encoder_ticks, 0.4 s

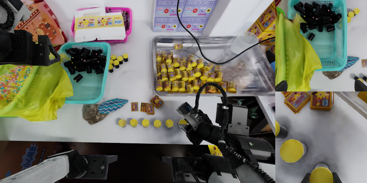R joints -7 38 18 -45 -24 -45, 163 -181 43, 42 36 -83, 69 -73 3, 31. L joints 14 78 98 -83 7 12, 281 278 304, 47 0 -88, 0 -100 0, 94. Camera 57 0 554, 44 2 -90, 2 -100 -2
1969,2486,2249,1535,1775,1532,31,2203,2934,3168,1100,2122,2185,94

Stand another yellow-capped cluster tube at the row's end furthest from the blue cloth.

1970,2495,2242,1542,1747,1520,25,2203,2934,3168,1100,2122,2185,94
